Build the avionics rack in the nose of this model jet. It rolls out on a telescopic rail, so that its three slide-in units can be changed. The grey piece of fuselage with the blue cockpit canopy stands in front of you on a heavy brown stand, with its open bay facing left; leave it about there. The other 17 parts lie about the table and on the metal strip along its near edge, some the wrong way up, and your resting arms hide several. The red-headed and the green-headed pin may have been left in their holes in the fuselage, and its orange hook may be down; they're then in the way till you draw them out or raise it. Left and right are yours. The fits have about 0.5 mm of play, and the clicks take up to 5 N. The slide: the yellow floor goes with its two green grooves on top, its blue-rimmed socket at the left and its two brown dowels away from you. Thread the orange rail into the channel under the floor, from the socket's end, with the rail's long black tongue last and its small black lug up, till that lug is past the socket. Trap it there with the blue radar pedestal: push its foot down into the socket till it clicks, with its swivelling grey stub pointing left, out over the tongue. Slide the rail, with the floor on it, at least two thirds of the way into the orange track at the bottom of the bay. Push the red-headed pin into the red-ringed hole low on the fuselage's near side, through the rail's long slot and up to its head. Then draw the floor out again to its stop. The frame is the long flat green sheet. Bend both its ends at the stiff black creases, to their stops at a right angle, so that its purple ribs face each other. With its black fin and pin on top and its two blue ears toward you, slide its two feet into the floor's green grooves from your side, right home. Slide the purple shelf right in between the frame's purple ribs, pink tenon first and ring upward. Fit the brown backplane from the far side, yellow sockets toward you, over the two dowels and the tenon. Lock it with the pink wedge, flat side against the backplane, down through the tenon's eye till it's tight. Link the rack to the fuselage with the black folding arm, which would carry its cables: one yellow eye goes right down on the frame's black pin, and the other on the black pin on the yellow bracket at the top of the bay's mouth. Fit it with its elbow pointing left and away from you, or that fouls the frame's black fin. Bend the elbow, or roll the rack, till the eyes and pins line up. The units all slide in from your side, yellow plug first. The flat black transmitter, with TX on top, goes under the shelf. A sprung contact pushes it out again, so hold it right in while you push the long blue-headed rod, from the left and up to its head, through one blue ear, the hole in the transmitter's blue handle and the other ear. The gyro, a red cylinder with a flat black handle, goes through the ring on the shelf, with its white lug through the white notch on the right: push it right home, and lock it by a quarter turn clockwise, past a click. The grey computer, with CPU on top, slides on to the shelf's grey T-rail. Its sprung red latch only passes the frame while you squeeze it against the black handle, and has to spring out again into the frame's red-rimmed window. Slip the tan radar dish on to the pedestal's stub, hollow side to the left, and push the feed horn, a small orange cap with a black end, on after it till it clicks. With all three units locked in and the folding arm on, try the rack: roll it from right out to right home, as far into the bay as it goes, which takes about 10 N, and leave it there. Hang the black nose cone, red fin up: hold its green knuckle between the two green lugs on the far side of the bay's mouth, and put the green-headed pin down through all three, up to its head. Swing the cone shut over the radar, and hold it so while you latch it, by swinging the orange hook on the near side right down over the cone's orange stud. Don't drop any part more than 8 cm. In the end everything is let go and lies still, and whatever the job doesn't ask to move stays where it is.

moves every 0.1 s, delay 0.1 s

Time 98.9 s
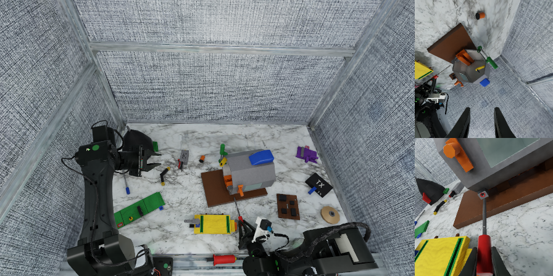C551 R540712312467521592583553518017 L462651345570557543499441581028

hold
hold
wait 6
L514514494509509504509
L528529488519519508509
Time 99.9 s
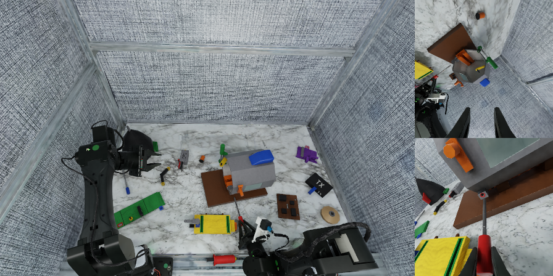C551 R540712312467521592583553518017 L462651345570557543499441581030

L538538482527527511513
L540534483534532513508
L534525488539533513511
L530522490540533512508
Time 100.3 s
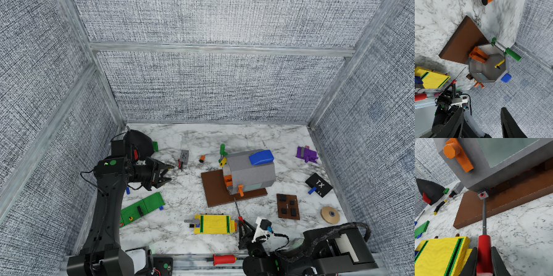C551 R540712312467521592583553518017 L473665338575557534524429566045

L526517489540534511510
L525514486540535510507
L524511484540536510510
L524511482540537509507
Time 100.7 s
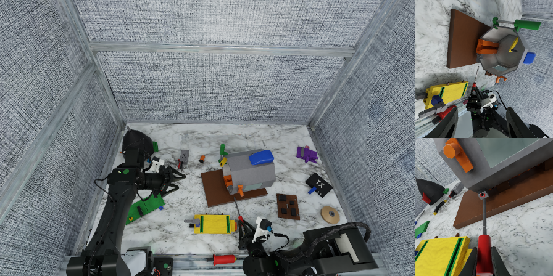C551 R540712312467521592583553518017 L481673333579556526549418529058

L524510480539537508509
L523511480539538508506
L521512479539537507510
L518514479539537507507
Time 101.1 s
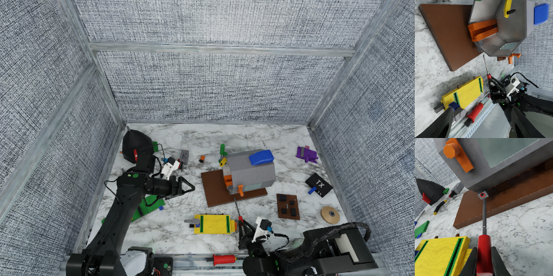C551 R540712312467521592583553518017 L488678327581557513558422476071

L507519476541534506512
L498523475543533505509
L486527474542529502510
L478527476541526499506
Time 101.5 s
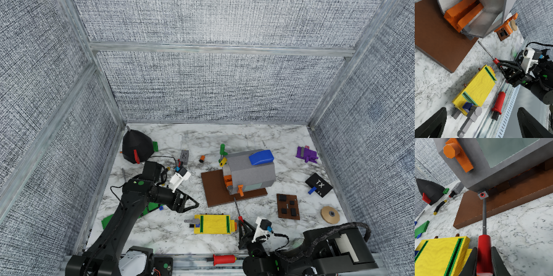C551 R540712312467521592583553518017 L489685320581558507550438439083

L482530478538525496506
L491530477535526495500
L505536478536530495500
L513541482536531494500
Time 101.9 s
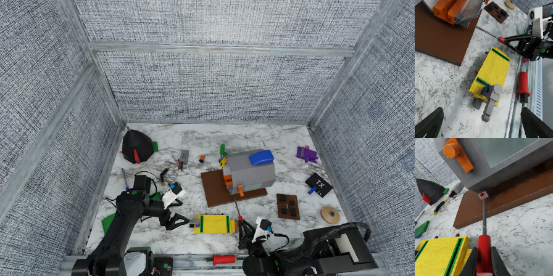C551 R540712312467521592583553518017 L483697314583556508534462414090

L516540487535529495500
L517535492534527495500
L513518499527518495500
L508506503518511495500
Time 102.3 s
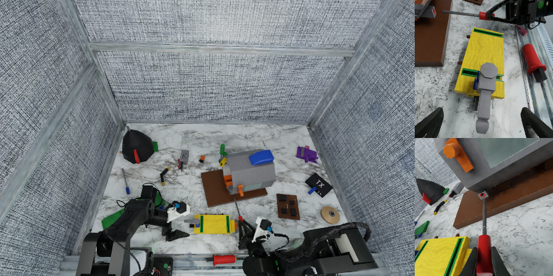C551 R540712312467521592583553518016 L486711309584554499508486401090

L505497503511505495500
L505496500506504495500
L505496497502503495500
L504496496501502495500
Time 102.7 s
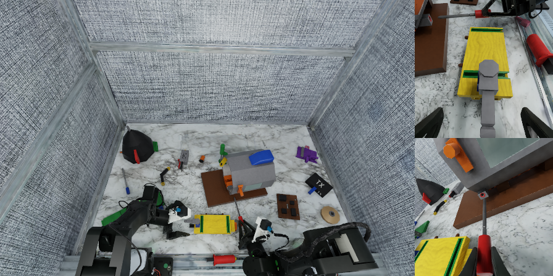C551 R540712312467521592583553518016 L487712311585553501502499400090

L503497495500502496500
L503498496
L501500496
L501501497
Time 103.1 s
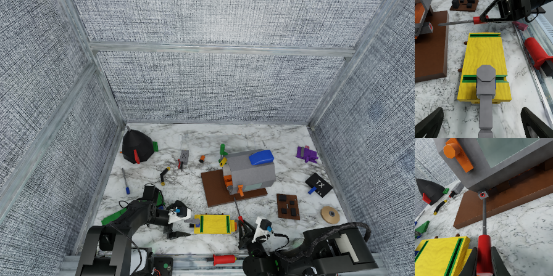C551 R540712312467521592583553518016 L488711310587550500500501400090

L500501498
hold
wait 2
L502502499
L505504499
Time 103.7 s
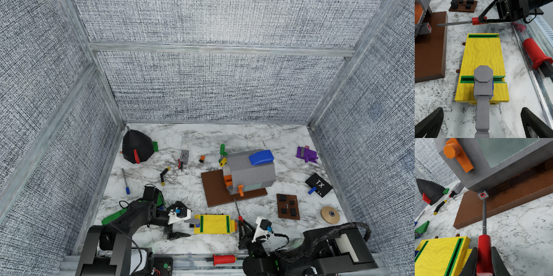C551 R540712312467521592583553518016 L488711310587550500500500400090

L507505500
L507504503
L507503506
L507504507
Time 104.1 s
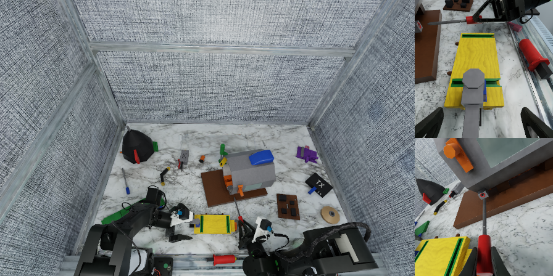C551 R540712312467521592583553518016 L490713308587549497498497400090

L507504507502498501500
L507504507502498502500
L507504508502498502500
L507505508502497502500
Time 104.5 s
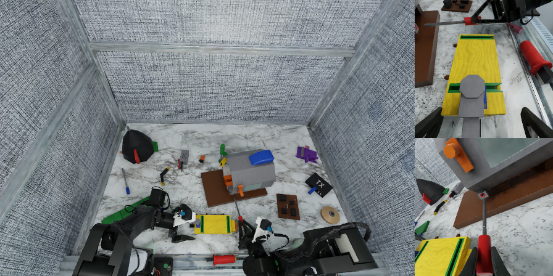C551 R540712312467521592583553518016 L493714308587548496497497400090

L506506509502497502500
L506507509502497503500
L503506509502497503500
L501505510503496503500
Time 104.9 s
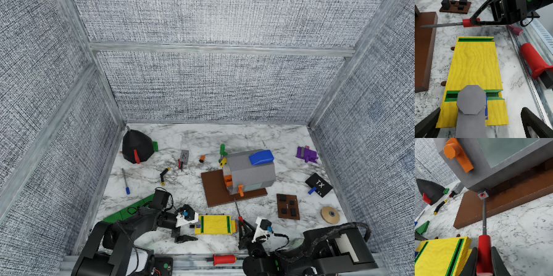C551 R540712312467521592583553518016 L495715307588548495496496400090

L499504510503496503500
L498504509503497504460
L498503509503497504460
L498503508503497504460
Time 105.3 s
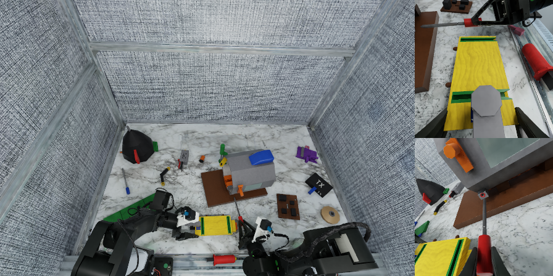C551 R540712312467521592583553518016 L496715308588548496497496400073

L498503508503497503460
L498503508503498503460
L498503507503498503490
L498503505503498503490
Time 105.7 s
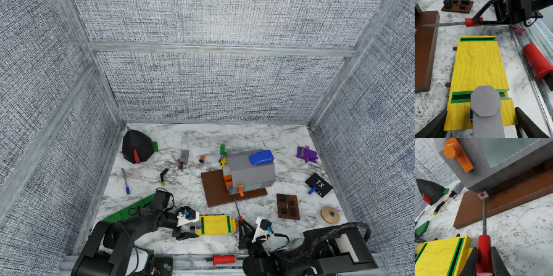C551 R540712312467521592583553518016 L496715308588548496498496400073

L498503505503498503490
L498503504502499502490
L498503502
L499502500
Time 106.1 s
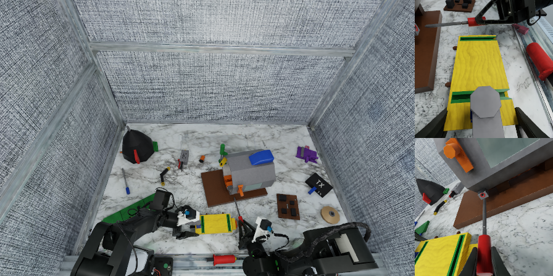C551 R540712312467521592583553518016 L496715309587549498499498400073

L499502500
L499502500
L491491500
L483480500
L476470500500500500490
L476463497500501498490
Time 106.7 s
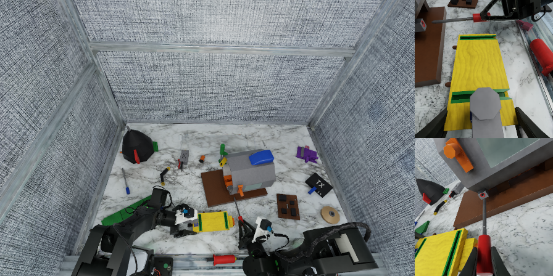C551 R540712312467521592583553518016 L492714312585553502503500400073

L483464501500498494490
L489467508500494490490
L495471517499493488490
L497473528498494487490
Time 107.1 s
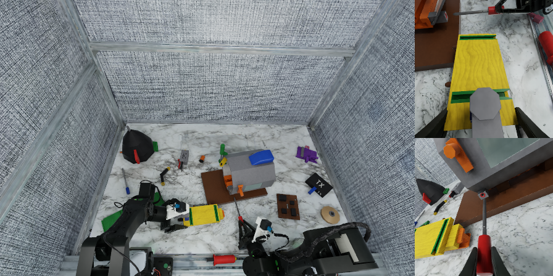C551 R540712312467521592583553518016 L483710315581558510510502401073

L499473535497495487490
L499474538497494487490
L500474540499494487490
L497472551502493488490
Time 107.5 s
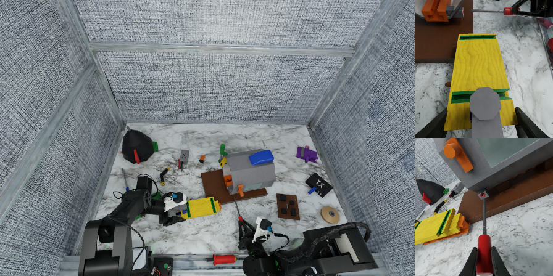C551 R540712312467521592583553518016 L480709321581558508515493401073

L498473559507494489490
L499473564512495490490
L499472568518496491490
L499470565523496492490
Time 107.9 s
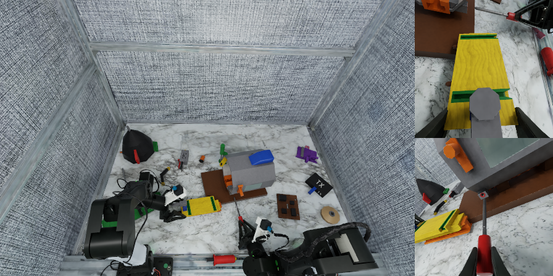C551 R540712312467521592583553518016 L481711324583556499516474405073

L500470568527497492490
L501471569529498492490
L501471568529498492490
L500470566531497492490
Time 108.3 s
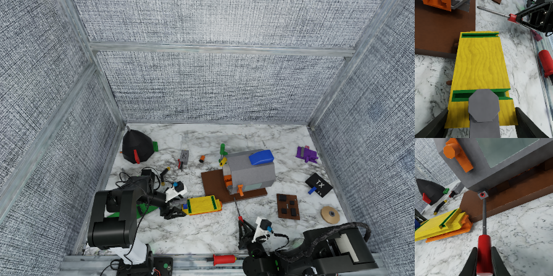C551 R540712312467521592583553518016 L481711326583556495515469406072

L500470567532497492490
L500470567533497492490
L500470567533497492490
L500470566533496492490
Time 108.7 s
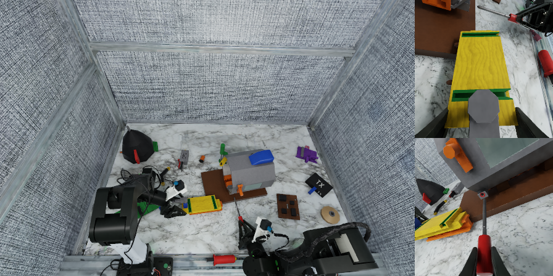C551 R540712312467521592583553518016 L481711326583556493514468406072

L500470566533496491490
L500470566533496491490
L500470566533496491490
L500470566533496491490
L500470566533496491490
L500470565533496491490
L500470566533496491490
L500470566533496491490
L500470566533496491490
L500470566533496491490
L500500500500500500490
hold
L500499502
L500498503
L501497503
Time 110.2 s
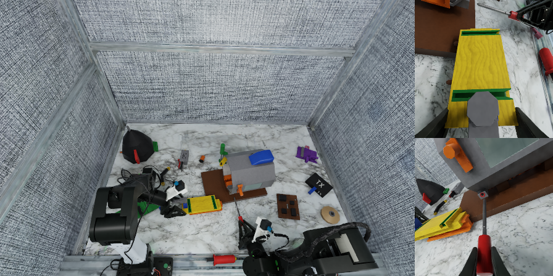C551 R540712312467521592583553518016 L481712326582557493514469406072

L501497503
L501497503
L501497503
L501497503
L500490497506497495490
L499483490512495491490
L500479501515496491490
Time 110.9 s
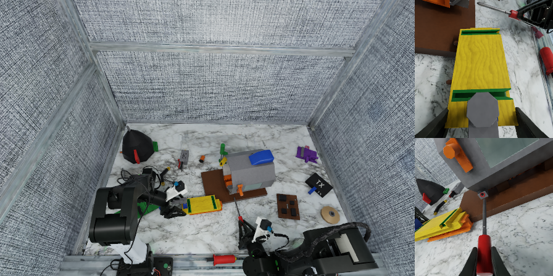C551 R540712312467521592583553518016 L480712325582557497516472405072

L503475517516498490490
L508475533514500489490
L509475544516501489490
L509474543516500489490
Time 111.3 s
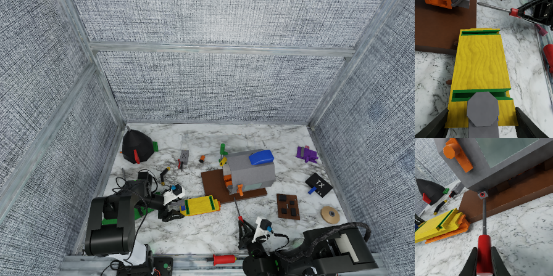C551 R540712312467521592583553518016 L479712325582558499517475405072

L508471551520499489490
L506469556523499489490
L507468562524499488490
L506469562526498488490
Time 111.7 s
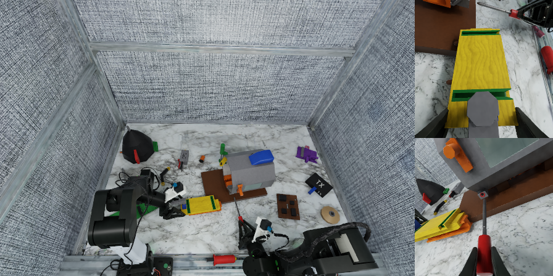C551 R540712312467521592583553518016 L480712326582557494514469406072

L505468564529497489490
L505468567531497489490
L505467567531497489490
L504468566532497489490
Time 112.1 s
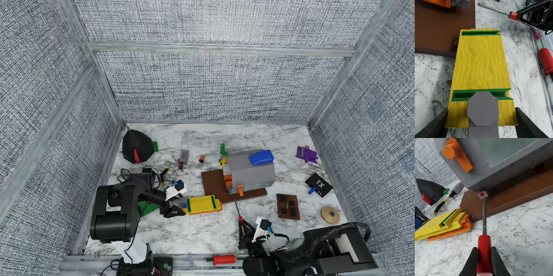C551 R540712312467521592583553518016 L480712327582556492513468406072

L504468567532496489490
L504468565532496489490
L504468567532496489490
L504468566532496489490
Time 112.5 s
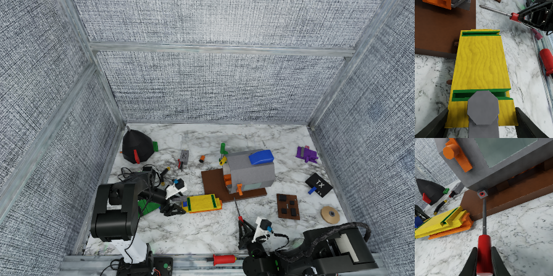C551 R540712312467521592583553518016 L481711328582556492513468406072

L504468566532496489490
L504468565532496489490
L504468567533497489490
L504468566533497489490
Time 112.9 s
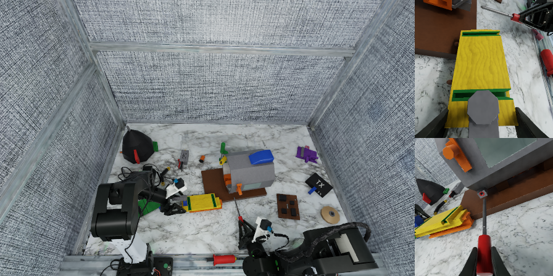C551 R540712312467521592583553518016 L481711329582556492513468406072

L504468566533497489490
L504467567534497489490
L504468565533497489490
L504467567533497489490
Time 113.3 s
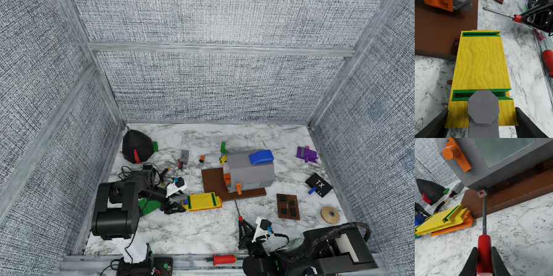C551 R540712312467521592583553518016 L481711330582556493513469406072

L504467566533497489490
L504467565533497489490
L504468564533497489490
L504468563533497489490
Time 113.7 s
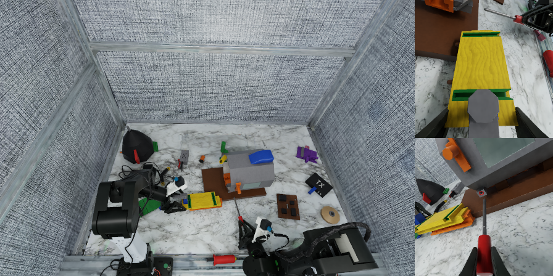C551 R540712312467521592583553518016 L481711331582556493513469406072

L504468563533497489490
L504468563533497489490
L504468563533497489490
L504468563533497489490
L502482533517498493490
L501497503500499498490
L500495499
L498492496502498497490
L498492497502498497490
L498492497501499498490
L500492499
L500492500
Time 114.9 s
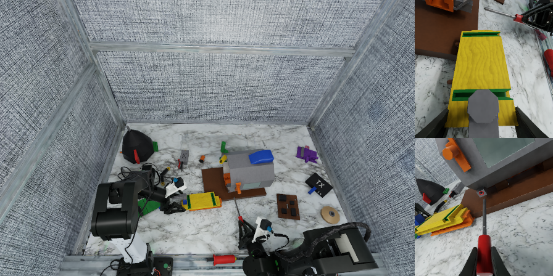C551 R540712312467521592583553518016 L480711330583556494514470405072

L500492500
L500491500
L501492500
L501492500
L502493500501499497490
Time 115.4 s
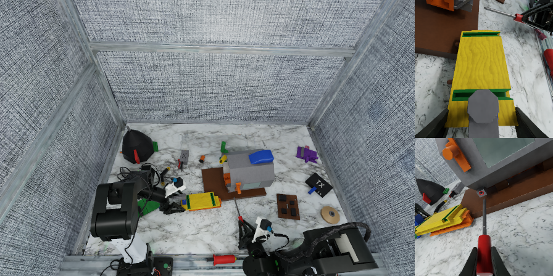C551 R540712312467521592583553518016 L480711330582557495514470406072

L503493501501499497490
L503494501501500497490
L503495501501500497490
L503496501500500497490
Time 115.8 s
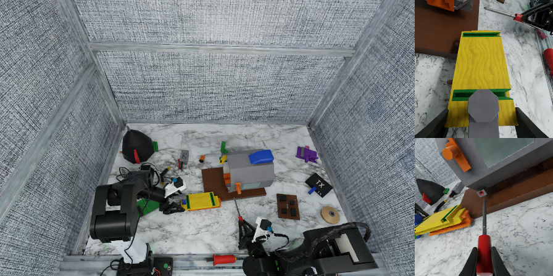C551 R540712312467521592583553518016 L479711330582557495515471405072

L503496501500500497490
L503496501500500497490
L503496501500500497490
L503496501500500497490
L503496501500500497490
L503497501
L502498501
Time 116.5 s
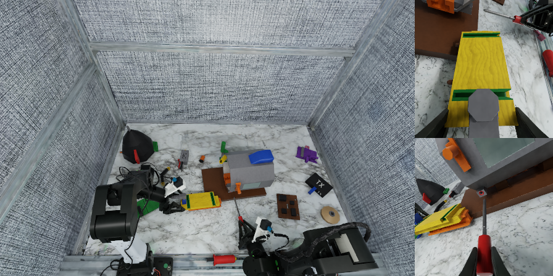C551 R540712312467521592583553518016 L480710330583556495514471405072

hold
hold
hold
hold
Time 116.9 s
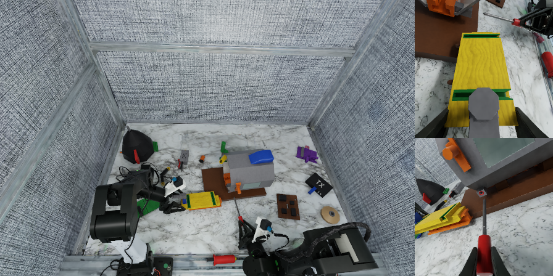C551 R540712312467521592583553518016 L480709330583555495514471405072

hold
L500500497
L500498495500500499490
L499497494
L499496492
L498495490
L498495489
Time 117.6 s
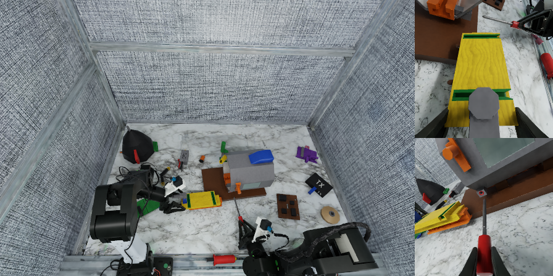C551 R540712312467521592583553518016 L480708331584554496513471405072

L497495488501499501490
L496495486501499501490
L496497484500500501490
L496498485502501501490
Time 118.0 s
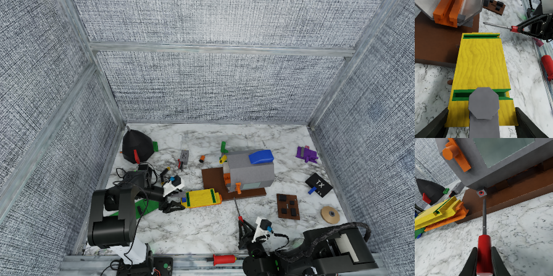C551 R540712312467521592583553518016 L479705331585552500515476404072

L496499485503501501490
L496500485
L496499486503501502490
L496498487504501502490
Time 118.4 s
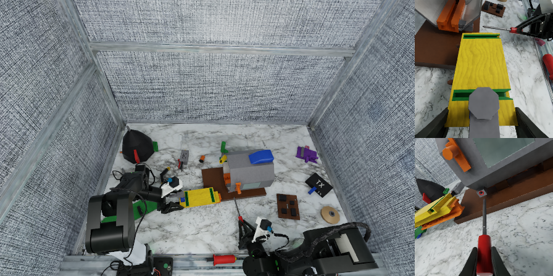C551 R540712312467521592583553518016 L478703330586552503514483403072

L496500486503501502490
L496500486504501501490
L496500486504501501490
L497501486
